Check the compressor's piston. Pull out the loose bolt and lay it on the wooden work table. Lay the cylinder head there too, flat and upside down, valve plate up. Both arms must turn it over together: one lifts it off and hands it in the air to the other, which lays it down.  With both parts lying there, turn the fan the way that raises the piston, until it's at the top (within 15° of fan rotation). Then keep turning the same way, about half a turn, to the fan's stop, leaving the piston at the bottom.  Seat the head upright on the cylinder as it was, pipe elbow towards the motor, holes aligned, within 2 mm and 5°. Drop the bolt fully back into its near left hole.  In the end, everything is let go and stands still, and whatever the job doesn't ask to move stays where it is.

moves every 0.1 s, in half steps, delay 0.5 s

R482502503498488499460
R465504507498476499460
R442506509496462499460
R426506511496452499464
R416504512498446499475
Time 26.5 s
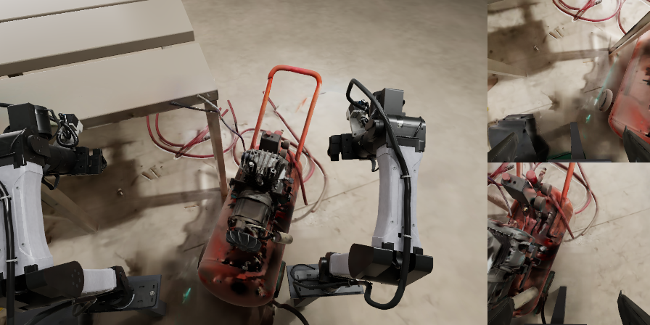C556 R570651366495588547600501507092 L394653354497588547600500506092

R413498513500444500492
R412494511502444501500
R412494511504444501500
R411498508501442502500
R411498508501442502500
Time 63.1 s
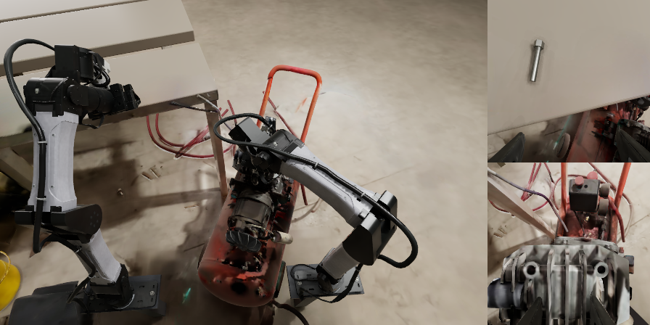C556 R510668371497580560597516483040 L419633391512573567596473512080

R497416489539502532490 L562492442484500467500
R492412492546502538490 L566502441477500464500
R487408486548500542490 L576512436468500460500
R491406479547500542490 L580516437464500457500
R494406478547500542490 L579516441462498456500
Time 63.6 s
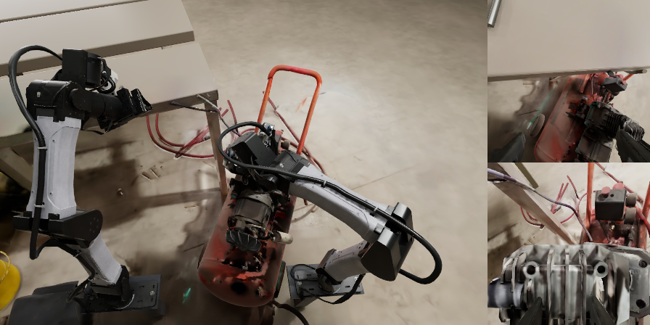C556 R504666369482567572594533493040 L430635383527576559588455518080

R496406476547500542490 L578514443462498458500
R497406472547500542490 L577510447460498458500
R500406471545500541490 L576510450460498458500
R503406466542500543490 L573514460458498457500
R508406463540500542490 L573514468455498459500
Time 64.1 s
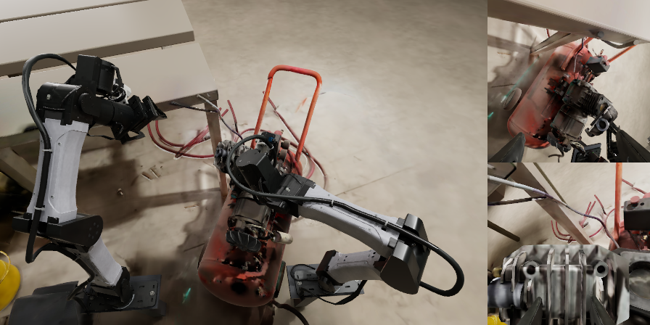C556 R498663366466544583584554506040 L442639375542580544576443530080

R511406460540500544490 L570510480458498457500
R512406458538498544490 L571514493456500457500
R515410461533498538490 L567522504455500459500
R515418463530498533490 L568522508455500459500
R515426475522500525490 L569516498464502465500
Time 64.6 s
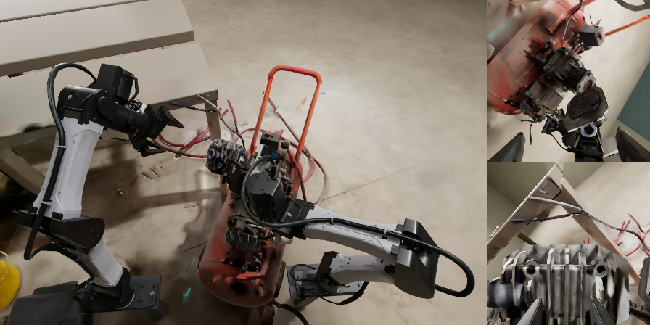C556 R493658360455513588569568525040 L455644369559577526561437549080

R513438485514500516490 L572510487469502471500
R508448492511500513490 L568504471477504479500
R507444491510498515490 L560502465481502486500
R505442491510496515490 L546500463488502490500
R505442491508496515490 L535490462494502492500
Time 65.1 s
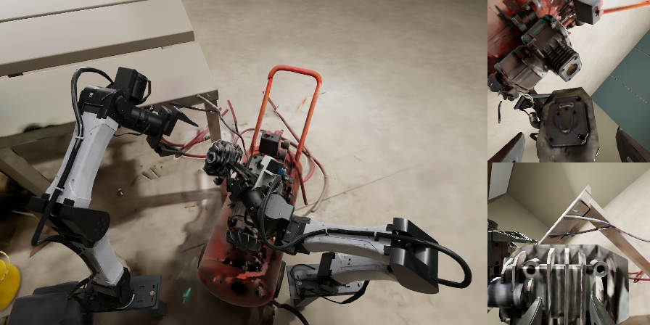C556 R493651354453488588554575539040 L466647372575565512544437564080

R505444489508496515490 L520482464498500493500
R505442489508496515490 L517478467
R505442489508496515490 L517480469
R505442491508496515490 L519486470
R505442489508496517490 L519490470
